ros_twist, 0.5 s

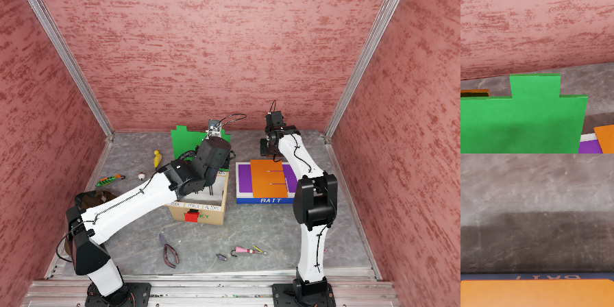R 505 -224 147, 45 3 -89, 2 -100 -2, 39. L 380 -17 328, 91 -12 -39, -14 -99 -1, 11. Camera -117 -56 892, 63 0 -77, 0 -100 1

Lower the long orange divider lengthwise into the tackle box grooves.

right_twist: {linear: {x: 0.067, y: 0.015, z: -0.079}, angular: {x: -0.03, y: 0.16, z: 0.01}}
right_gripper: {position: 0.040}
left_twist: {linear: {x: 0.000, y: 0.000, z: 0.000}, angular: {x: 0.00, y: 0.00, z: 0.00}}
left_gripper: {position: 0.011}
